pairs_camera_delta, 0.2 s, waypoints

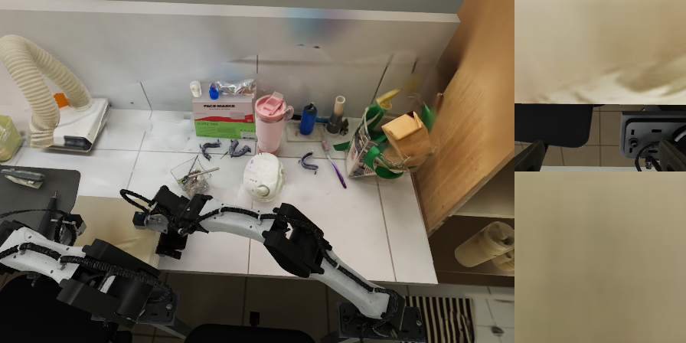R -260 191 904, -53 45 72, 7 -82 57, 94. L -443 238 771, 0 42 91, 100 6 -3, 94. Camera 884, 0 -53 -85

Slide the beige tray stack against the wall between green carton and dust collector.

R: position x=-29 y=-13 z=-14 rotation rx=+2.5 ry=-5.7 rz=+3.6 | L: position x=+2 y=+0 z=+0 rotation rx=-0.1 ry=+0.3 rz=-0.5
